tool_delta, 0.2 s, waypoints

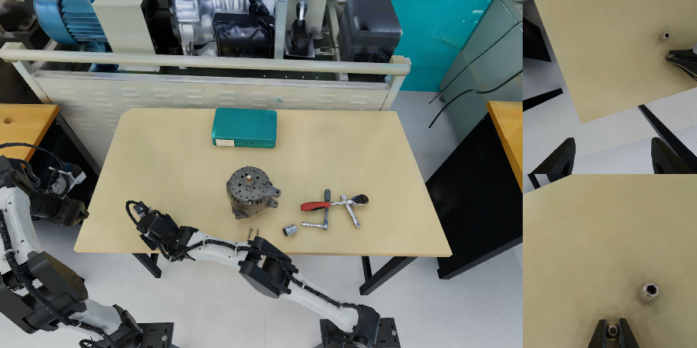R -345 929 420, -60 58 55, 68 0 74, 11. L -491 753 378, 12 94 32, 95 -1 -33, 60. Camera 948, 1 83 56, 100 -1 0

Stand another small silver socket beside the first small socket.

R502501500500500500489 L500500500500500500501
